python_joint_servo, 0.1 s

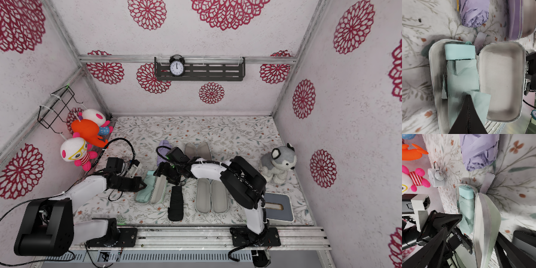R joints 52 110 69 -8 -23 69, 246 120 83, 7 71 -70, -10 -69 -72, 75. L joints -1 72 28 -29 33 0, 215 207 46, 23 -55 -80, -18 -83 52, 0. Camera -140 -68 862, 65 -1 -76, 0 -100 0
right.servo_j([0.903, 1.927, 1.207, -0.141, -0.401, 1.205])
right.gripper.move(0.075)
left.servo_j([-0.011, 1.259, 0.491, -0.510, 0.581, 0.005])
left.gripper.move(0.000)

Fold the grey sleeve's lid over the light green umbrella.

right.servo_j([0.918, 1.948, 1.258, -0.068, -0.414, 1.243])
right.gripper.move(0.074)
left.servo_j([-0.013, 1.276, 0.471, -0.507, 0.550, 0.014])
